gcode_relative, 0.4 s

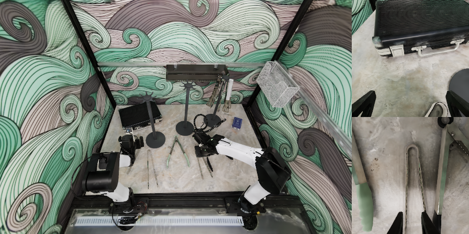R 271 -94 70, 29 9 -95, 17 -98 -4, 24. L 377 343 64, 85 16 -51, 18 -98 -1, 94. Camera -130 60 887, 65 0 -76, 0 -100 0

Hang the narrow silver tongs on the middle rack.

T1 G91 G1 X-8.4 Y6.3 Z-5.0 A-1.2 B1.7 C-0.9 S24.2
